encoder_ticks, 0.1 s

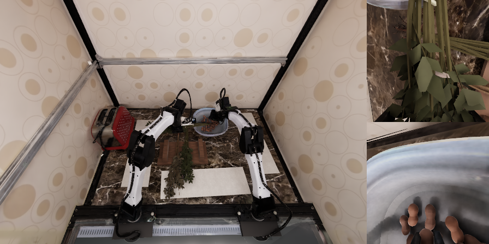R joints 11 149 131 -37 -18 19, 615 -148 54, 49 40 -78, 4 -90 -43, 13. L joints -28 125 111 -53 -5 61, 476 93 128, 39 -8 -92, -92 -9 -39, 71. Camera -127 67 896, 64 -1 -77, -1 -100 0
2168,3740,3533,1624,1839,2266,13,1724,3466,3312,1449,1987,2744,71

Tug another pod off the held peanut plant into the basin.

2162,3731,3519,1643,1830,2256,11,1724,3466,3312,1449,1987,2744,31
